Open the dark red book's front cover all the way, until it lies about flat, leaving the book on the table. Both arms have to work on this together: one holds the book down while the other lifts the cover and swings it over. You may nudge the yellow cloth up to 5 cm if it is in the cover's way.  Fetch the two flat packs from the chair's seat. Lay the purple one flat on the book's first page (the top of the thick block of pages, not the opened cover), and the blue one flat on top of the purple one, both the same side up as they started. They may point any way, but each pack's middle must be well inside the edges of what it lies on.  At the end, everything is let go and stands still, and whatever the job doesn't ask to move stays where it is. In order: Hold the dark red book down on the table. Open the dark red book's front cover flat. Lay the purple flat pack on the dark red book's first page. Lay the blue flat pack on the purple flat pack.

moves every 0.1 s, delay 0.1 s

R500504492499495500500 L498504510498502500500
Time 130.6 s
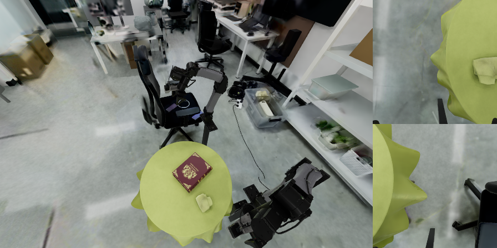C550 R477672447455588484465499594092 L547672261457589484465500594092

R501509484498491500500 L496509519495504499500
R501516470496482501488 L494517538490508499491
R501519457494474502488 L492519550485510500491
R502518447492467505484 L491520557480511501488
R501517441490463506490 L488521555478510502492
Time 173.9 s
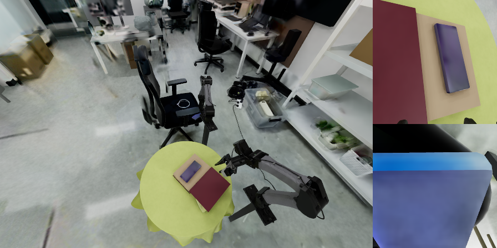C550 R534805533484596478570496428092 L544710336421561494452445568047

R500503512505501501500
R500503511505501500500
R500502510504501500500
R500502507503501500500
R501501504
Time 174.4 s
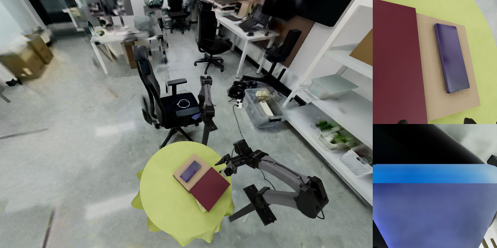C550 R534806535483597482569499428092 L544710336421561494452445568047

hold
hold
hold
hold
R500500499500500500460
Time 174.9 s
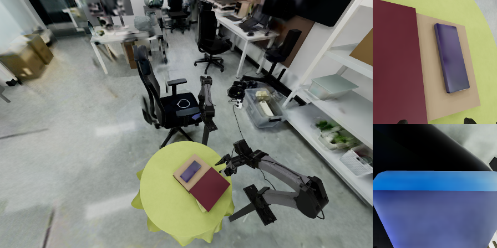C550 R534806536483597483569500428092 L544710336421561494452445568047

R500500499500500500460
R500500499500500500465
R501500499499500500481
R500500499499500500481
R500500499499500500481
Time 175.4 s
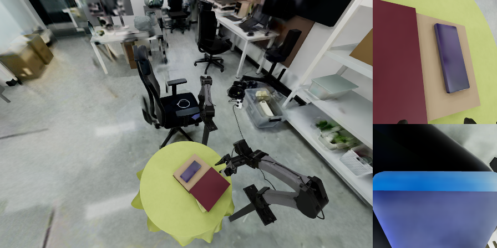C550 R534806536483597483569500428058 L544710336421561494452445568047

R501490502
R503480506
R505462512
R506445519
R509428528
R510419533
R511413527
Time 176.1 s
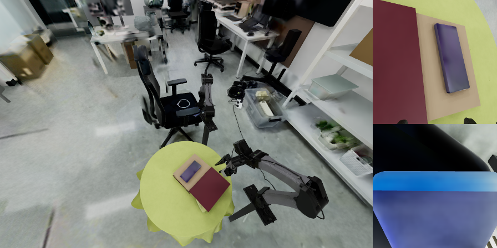C550 R535794542483597484568500427058 L544710336421561494452445568047

R511410517498497500490
R511405508496497499490
R510400504496497499490
R508396500496496499490
R506394496495496499490
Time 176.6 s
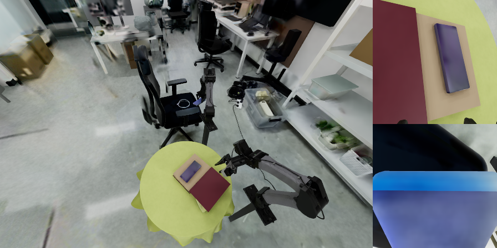C550 R537764554482597487567503426058 L544709336421561494452445568047

R492401478495492499490
R478409460494489499490
R461426438493484499490
R446439430495481499490
R442451426496480499490
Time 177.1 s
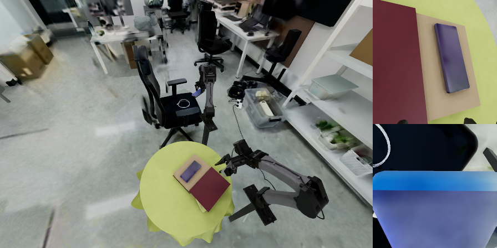C550 R529733549483597485574502433058 L544709336421561494452445568047

R445458425495482499490
R448460429496484499490
R448461429497486499490
R452463425497486499490
R456466421497486499490
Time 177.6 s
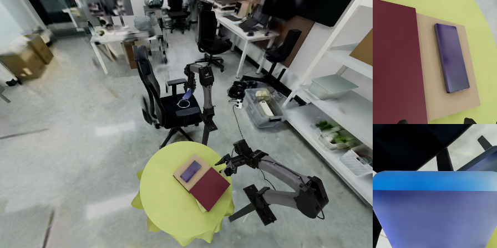C550 R503720525489597480590501457058 L544709336421561494452445568047

R464472416496485499490
R470477413496484499490
R478483410496484499490
R482486410497484499490
R486489411497484499490
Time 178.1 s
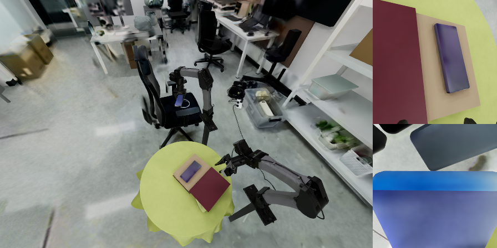C550 R483714493496597476599500484058 L544709336421561494452445568047

R487489413498484500490
R492491415498485501490
R495491417499486502490
R500491420499488504490
R503490422498489505490
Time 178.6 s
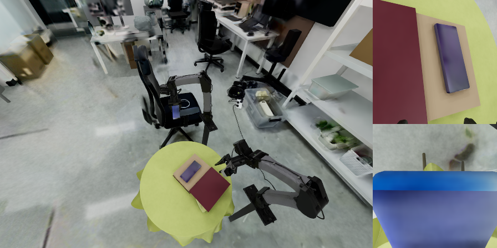C550 R477714457507596474599496513058 L544709336421561494452445568047

R510490425498490505490
R514490426497490506490
R518490428497491506490
R520490429496492506490
R520490430496492506490
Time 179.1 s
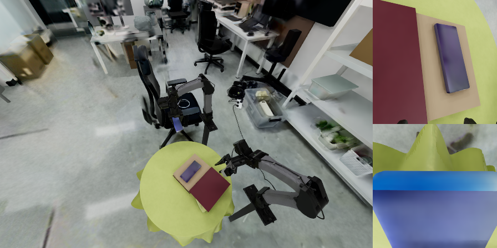C550 R481714426511596475594498534058 L544709336421561494452445568047

R520490429495492506490
R518490428495492506490
R515490426494492506490
R512492425494492506490
R513492425495492505490
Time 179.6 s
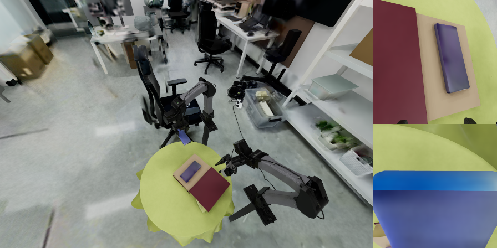C550 R492713397512596475587502550058 L544709336421561494452445568047

R513492425495491505490
R514491425495491506490
R515492426495490506490
R515492427496490505490
R515495431497490505490
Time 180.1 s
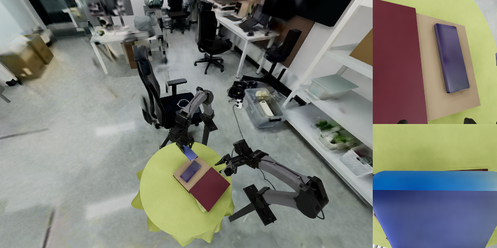C550 R499713365514595472577507563058 L544709336421561494452445568047

R518499437500490503490
R517513457505492501490
R514524473509494500490
R509532495513497498490
R504532505514499498490
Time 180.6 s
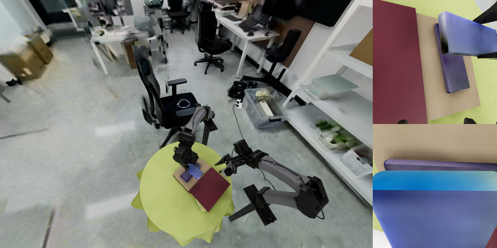C550 R505719339516595472568510573058 L544709336421561494452445568047

R502523509511500500490
R502514509507500501490
R501508508504500502490
R501509507504500502490
R500506502502499503490
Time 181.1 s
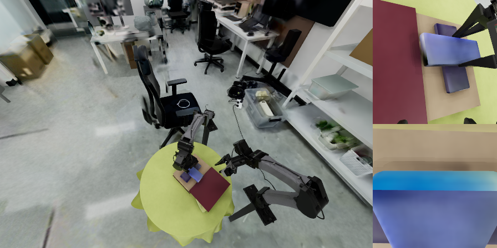C550 R506730341521596484568498573058 L544709336421561494452445568047

R497503498499499504490
R497503498499499504490
R498502499500499504490
R498502499500499504490
R498502499500499504490
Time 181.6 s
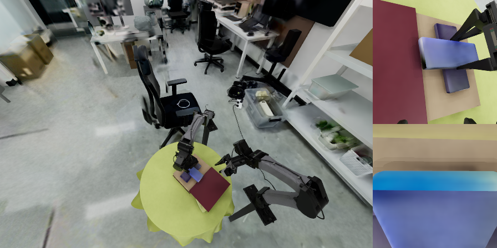C550 R506731342521596484568497573058 L544709336421561494452445568047

R498502499500499504490
R498502499500499504490
R498502499500500503490
R498501499
R498501499
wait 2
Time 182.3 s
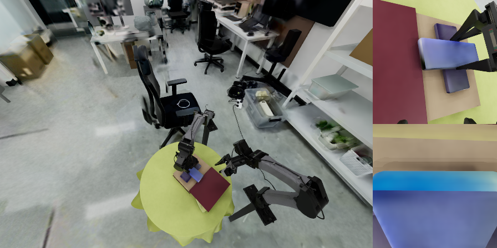C550 R506732342519597485568498573058 L544709336421561494452445568047

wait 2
R499501500500500501530
R499501500500500501530
R499499500500500501522
R501495500
R501495501
